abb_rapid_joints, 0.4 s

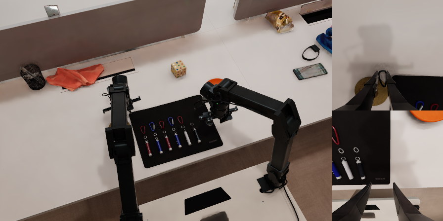R joints 27 103 83 -70 0 30, 294 -153 82, -1 0 -100, -6 -100 0, 44. L joints -10 135 119 -57 -6 -15, 520 209 35, 28 3 -96, 7 -100 -1, 19. Camera -238 265 1246, 49 -17 -86, -33 -94 0
T_ROB_R: MoveAbsJ [27.2,103.4,83.4,-69.6,0.1,30.3], vmax, fine, tool0;
T_ROB_R: g_MoveTo 43.7;
T_ROB_L: MoveAbsJ [-9.8,135.4,119.5,-56.6,-5.8,-14.5], vmax, fine, tool0;
T_ROB_L: g_MoveTo 19.3;

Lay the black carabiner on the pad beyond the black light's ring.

T_ROB_R: MoveAbsJ [6.3,93.9,75.0,-70.8,0.6,8.1], vmax, fine, tool0;
T_ROB_R: g_MoveTo 87.2;
T_ROB_L: MoveAbsJ [-24.3,132.1,115.1,-54.9,-9.6,-23.6], vmax, fine, tool0;
T_ROB_L: g_MoveTo 7.8;
